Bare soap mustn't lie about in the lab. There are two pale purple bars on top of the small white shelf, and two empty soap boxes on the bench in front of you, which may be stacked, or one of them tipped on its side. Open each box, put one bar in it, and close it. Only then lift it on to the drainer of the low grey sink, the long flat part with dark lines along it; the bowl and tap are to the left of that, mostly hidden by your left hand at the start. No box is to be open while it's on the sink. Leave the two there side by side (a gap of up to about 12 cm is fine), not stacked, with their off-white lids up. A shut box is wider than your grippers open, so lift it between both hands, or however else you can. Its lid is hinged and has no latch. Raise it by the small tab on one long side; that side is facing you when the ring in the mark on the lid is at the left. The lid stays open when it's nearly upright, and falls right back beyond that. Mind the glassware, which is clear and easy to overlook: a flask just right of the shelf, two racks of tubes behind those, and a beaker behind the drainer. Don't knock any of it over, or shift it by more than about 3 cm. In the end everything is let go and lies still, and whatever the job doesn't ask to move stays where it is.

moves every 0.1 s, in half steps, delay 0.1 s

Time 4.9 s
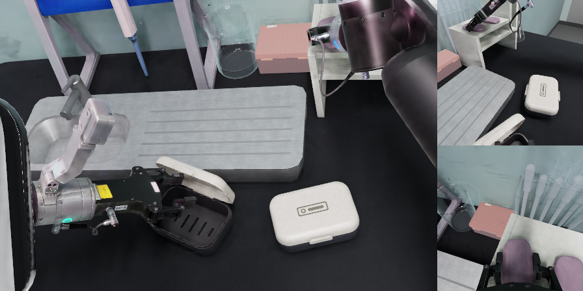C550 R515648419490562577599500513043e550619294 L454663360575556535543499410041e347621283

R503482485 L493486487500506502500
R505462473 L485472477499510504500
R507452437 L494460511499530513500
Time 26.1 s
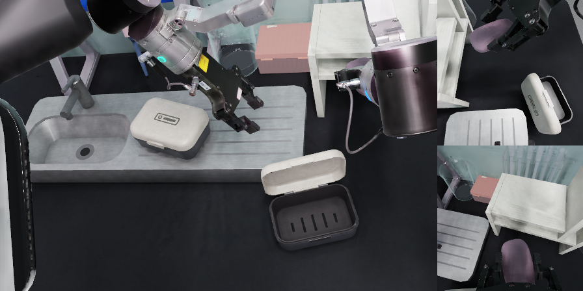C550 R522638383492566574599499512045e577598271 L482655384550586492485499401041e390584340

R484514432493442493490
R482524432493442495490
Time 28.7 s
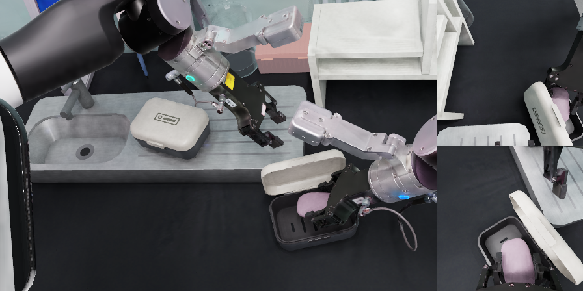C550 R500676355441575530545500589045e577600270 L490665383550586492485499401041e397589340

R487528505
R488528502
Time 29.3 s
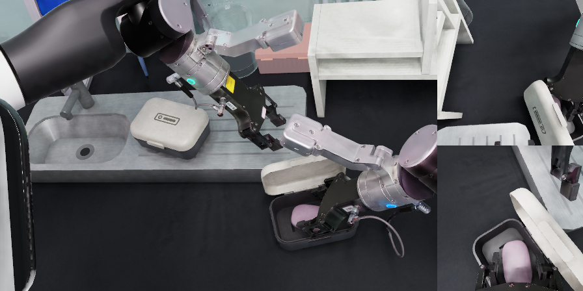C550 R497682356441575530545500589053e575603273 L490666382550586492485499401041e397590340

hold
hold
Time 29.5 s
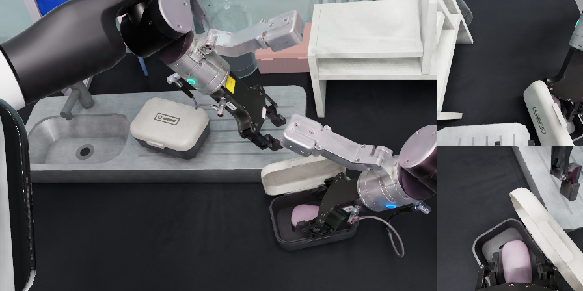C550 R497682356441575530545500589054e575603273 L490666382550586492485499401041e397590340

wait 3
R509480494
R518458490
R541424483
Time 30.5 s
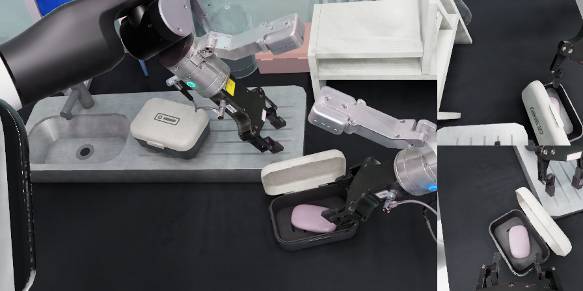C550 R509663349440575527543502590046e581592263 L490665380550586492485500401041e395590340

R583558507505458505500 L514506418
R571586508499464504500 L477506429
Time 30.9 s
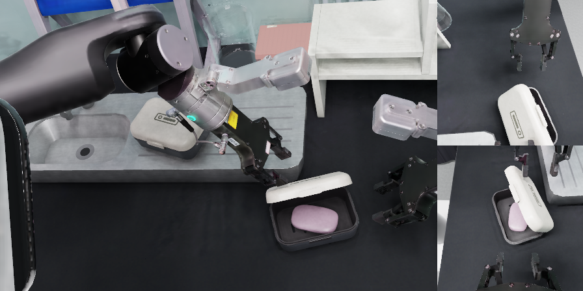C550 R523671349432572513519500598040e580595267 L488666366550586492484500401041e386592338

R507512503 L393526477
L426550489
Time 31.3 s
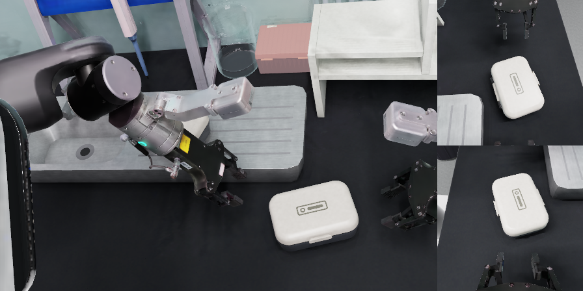C550 R525674350431572511516500599040e578596270 L472673363550586493485500401041e372594333

L501516496
hold
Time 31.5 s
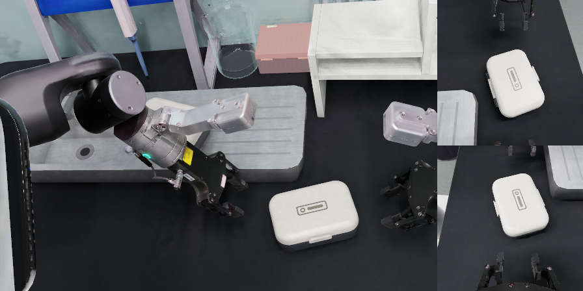C550 R525674350431572511516500599040e578596270 L472677362550586492485500401041e373596332

hold
hold
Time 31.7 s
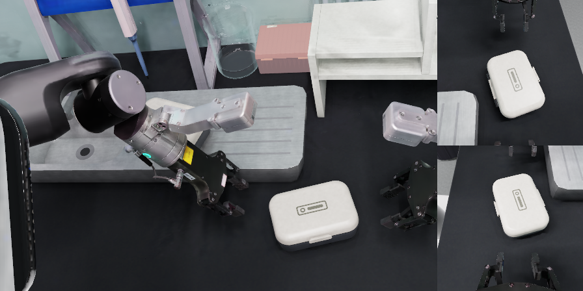C550 R525674349431572511516500599040e578596270 L472676362550586492485500401041e373596332

R488516502 L514516497
R476534505 L525534495
R464550501 L534548489
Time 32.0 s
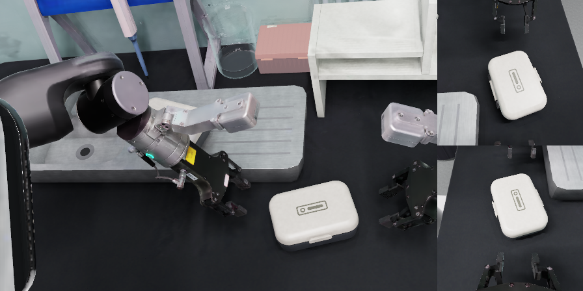C550 R524676350431572512516500599040e578597270 L474678362550586492485500401041e374597333

R460556502 L538554488
R465538501 L534536489
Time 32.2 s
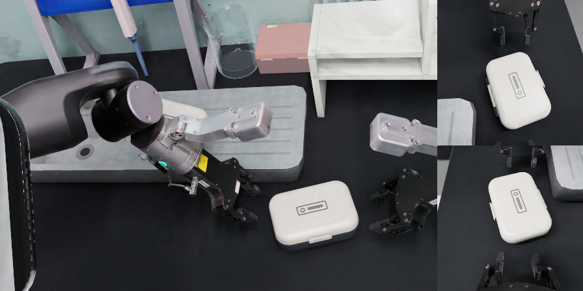C550 R520681351431572512516500599040e577599272 L477683361550586492485500401041e378600333

R471520500 L527518492
R478508502 L520506498
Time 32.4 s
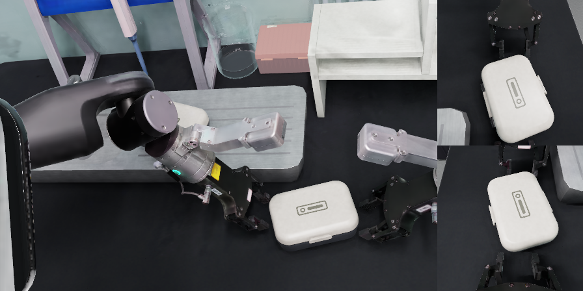C550 R517684351431571511516500599040e575601274 L481686360550586492484499401041e381602333

R476504501 L520506496
R484502499 L514502497
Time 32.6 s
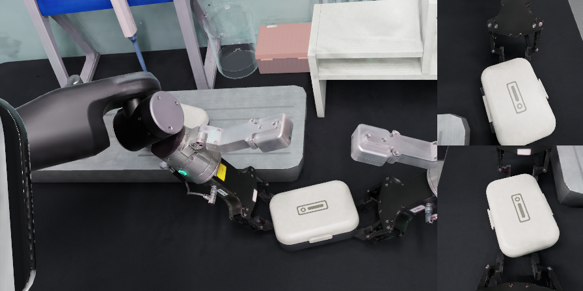C550 R515685351431572512516500599040e575601274 L482687360550586492485499401041e383603334

R487500499 L510498498
R487500497 L508496498
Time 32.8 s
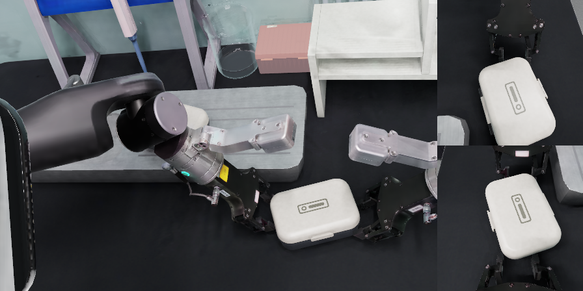C550 R515685352432572512517500599040e575602274 L483687360550586492485499401041e383603334

R487500497 L508496498
R487498497 L508496498
R487498497 L508496498
R487500497 L508496498
R487500497 L508496498
R485472499 L508470500
R482446502 L509444502
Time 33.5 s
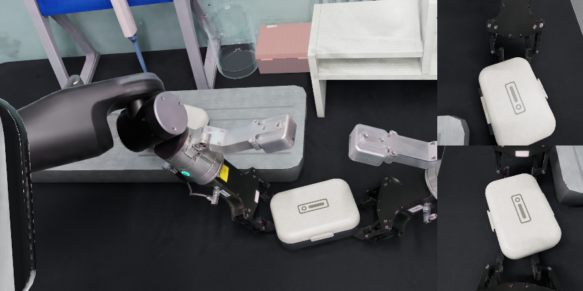C550 R515685352432572512517500599040e575601274 L482687360549587492485499401041e383603334

R482420512 L509416512
R481408516 L506404517
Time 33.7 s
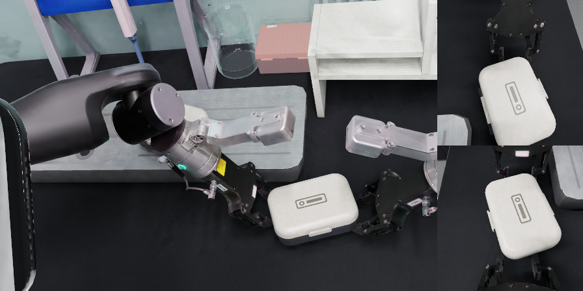C550 R515679352432573511517501599040e576599274 L482682360549587491485498401041e382600334

R469424545 L495422546
R460446572 L484444573
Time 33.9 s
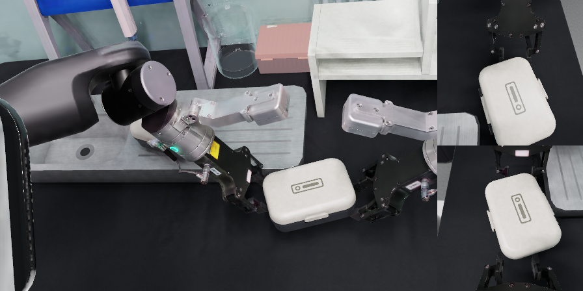C550 R514671354432573511517501598040e576597275 L481673362549587491485498401041e381596335

R445472597 L469472598
R439484611 L465486609
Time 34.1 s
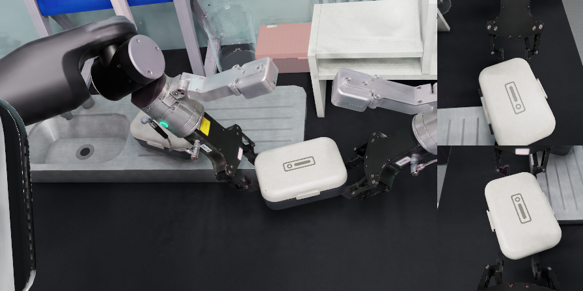C550 R511668362432573511517501599040e573597281 L479669370550586491485499401041e381593336

R437492611 L462494612
R439492609 L463494608
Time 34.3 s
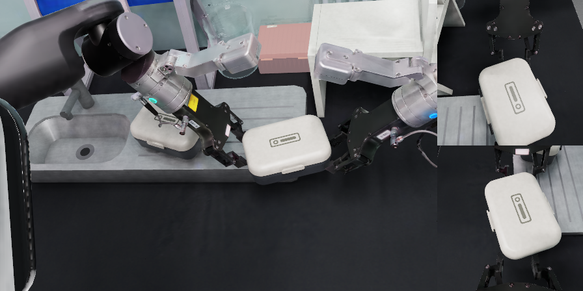C550 R507667373432572512517501598040e567599290 L474669382550586491484499401041e384591337

R453502577 L477504578
R465512550 L490514549
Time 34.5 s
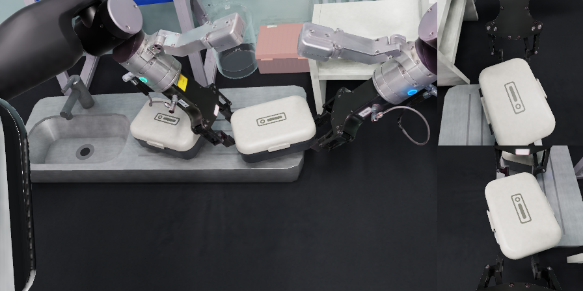C550 R503667383432572512517500599040e558599299 L470669392550586492485499401041e388591339

R477524519 L504522518
R480528504 L507528503
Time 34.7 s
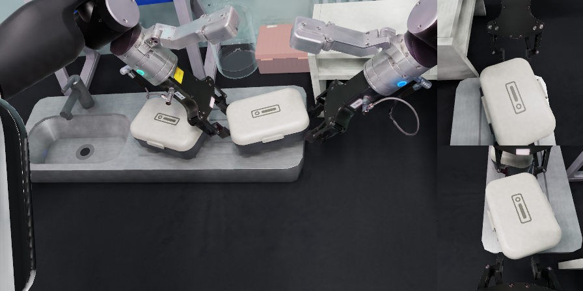C550 R501669387432572512517500599040e553600303 L468670396550586492485500401041e392591339

R485518497 L509518496
R487506497 L511504496
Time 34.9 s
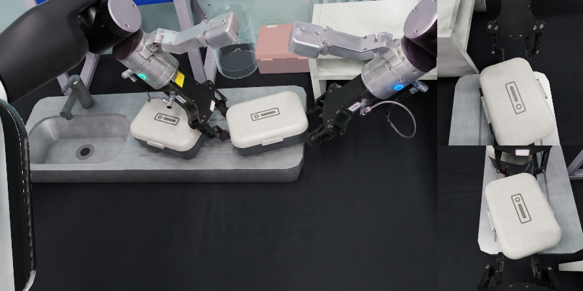C550 R501671388432572512517500599040e551601304 L468673396549587492485499401041e393593339

R487498497 L510498498
R487498497 L510498498
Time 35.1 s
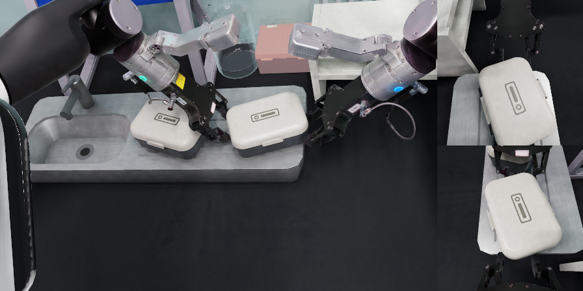C550 R501672388432572512517500599040e551601304 L468674396549587492485499401041e393593339

R487498497 L510498498
R487498497 L512496498
R487498497 L512496498
R487498497 L510498498
R497498496 L500496498
R507498494 L490496500
R521490494 L478474502
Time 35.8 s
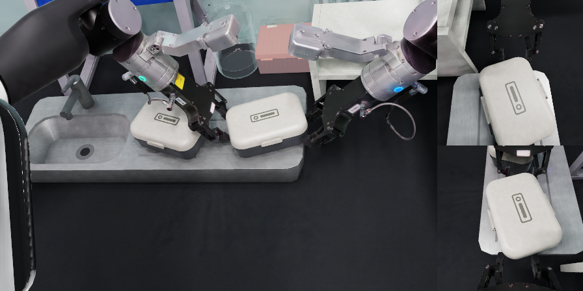C550 R500671387431572511516500599040e551601304 L468674396550586492485499401041e392593339

R536484497 L470452504
R546466497 L473416508
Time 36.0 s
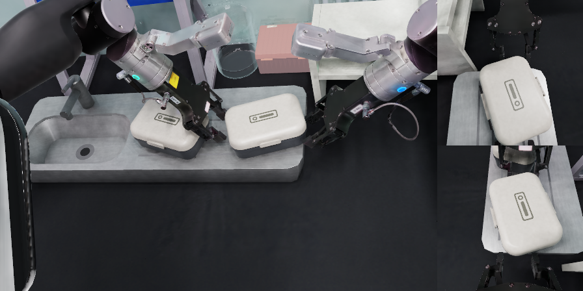C550 R502671386431571510515501599040e552601304 L465671396550586491484499401041e390591339

R546450497 L481394506
R537422501 L489400506
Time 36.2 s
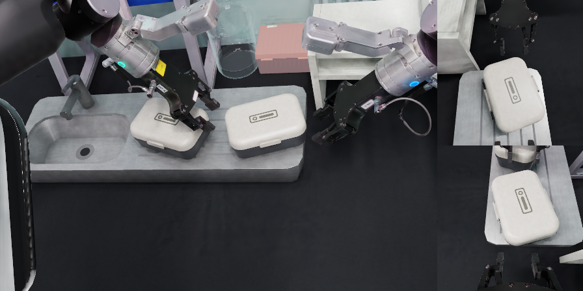C550 R506667385431571510515501599040e554599303 L462663396550586491485499401041e386587339

R525398503 L493420506
R515406505e527446492 L496458501
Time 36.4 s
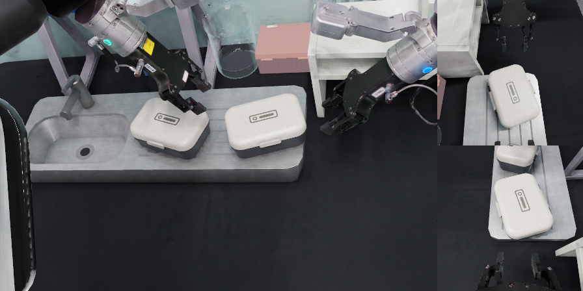C550 R509660385431572510515501599040e558596301 L461653397550586492485499401041e384583339

R515428505e518454496 L500484502
R515468503 Le498486500
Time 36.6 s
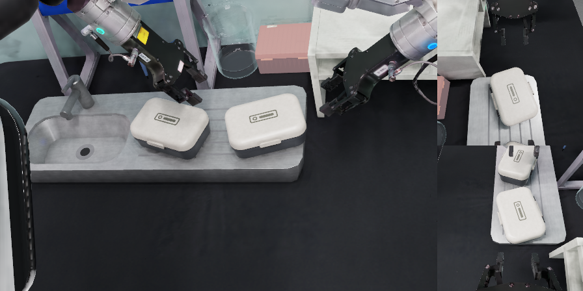C550 R509651385430571510515501599040e560591300 L461649397550586492485500401041e383581339

R509488502 Le498486500
R506500501 L496500503
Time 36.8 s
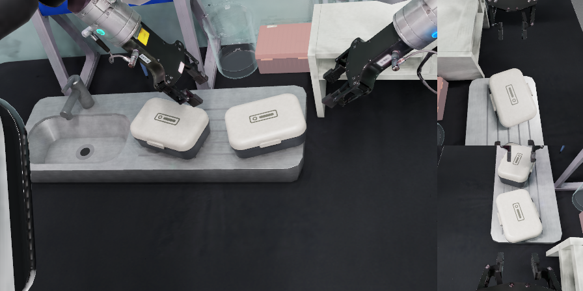C550 R510648386431571511515500599040e561589300 L461650397551586491485499401041e383580339

R506500501
R506500501
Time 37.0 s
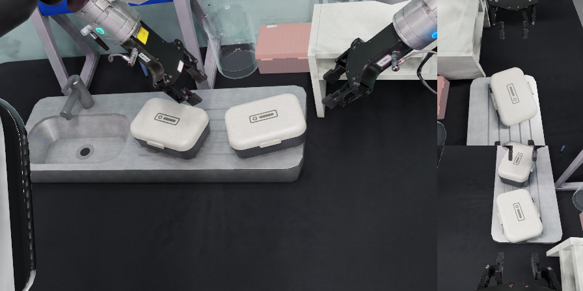C550 R510648385431571511515500599040e561589300 L461649397550586492485500401041e383580339

R504500501
R504500501
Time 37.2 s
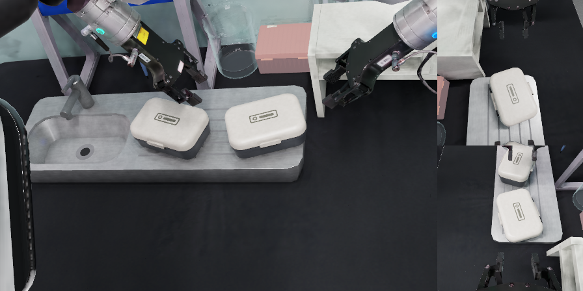C550 R510648385431571511515500599040e561589300 L461650397550586492485499401041e383580339

hold
hold
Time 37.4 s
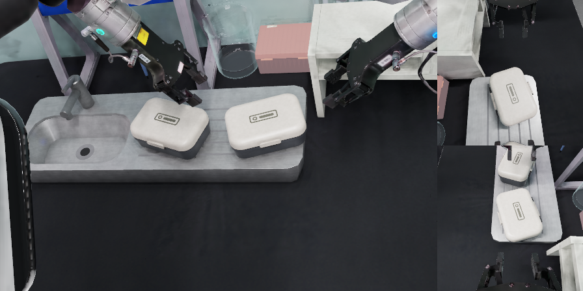C550 R510648385431572511515500599040e561589300 L461650397550586492485499401041e383580339

hold
hold
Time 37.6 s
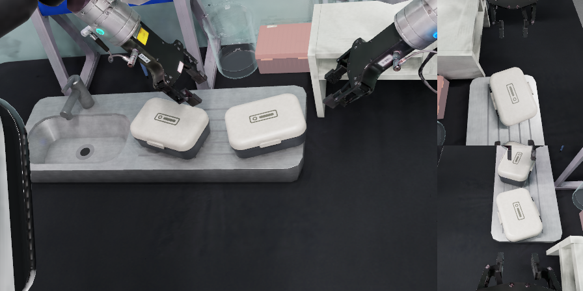C550 R510648386431572511516500599040e561589300 L461650397550586492485499401041e383579339

hold
hold
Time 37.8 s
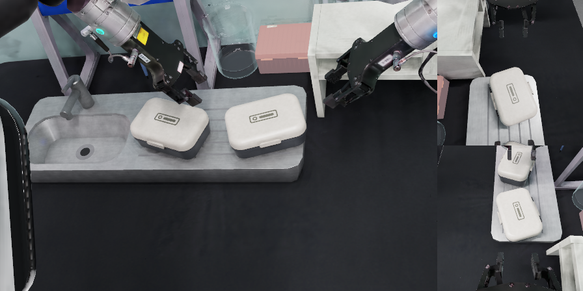C550 R510648386431572511516500599040e561589300 L461650397550586492485499401041e383579339

hold
hold
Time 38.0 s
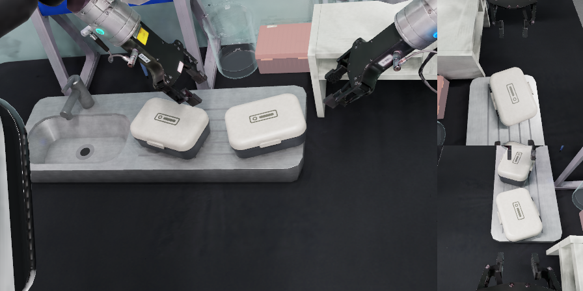C550 R511648386431572511516500599040e561589300 L461650397550586492485499401041e383579339

hold
hold
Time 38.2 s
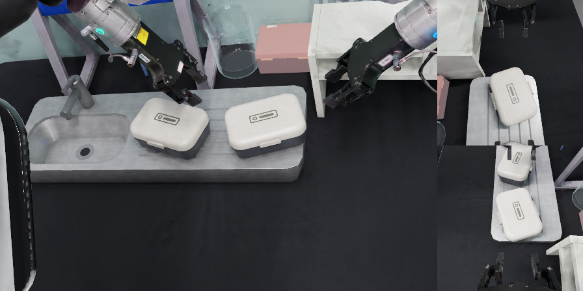C550 R511648386431572511516500599040e561589300 L461650397550586492485499401041e383579339

hold
hold
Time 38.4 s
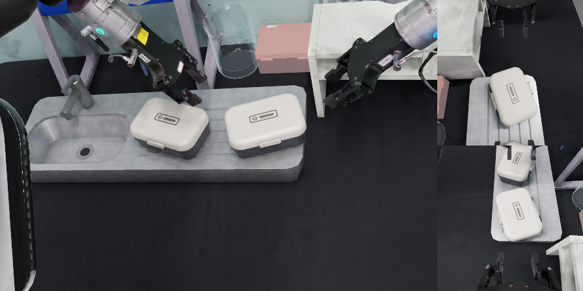C550 R511648386431572511516500599040e561589300 L461650397550586492485499401041e383579339

hold
hold
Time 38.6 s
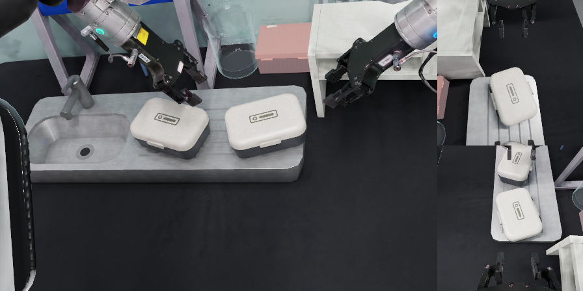C550 R511648386431572511516500599040e561589300 L461650397550586492485499401041e383579339

done
